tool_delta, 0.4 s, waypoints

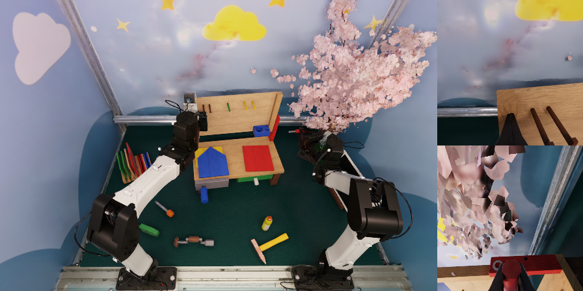R 356 666 629, -27 6 96, 1 100 -6, 15. L -82 527 608, 2 5 100, 100 -1 -2, 0. Camera 897, 1 77 63, 100 -1 0

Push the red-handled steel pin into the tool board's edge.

R503475504508502499485 L500500500500500500500
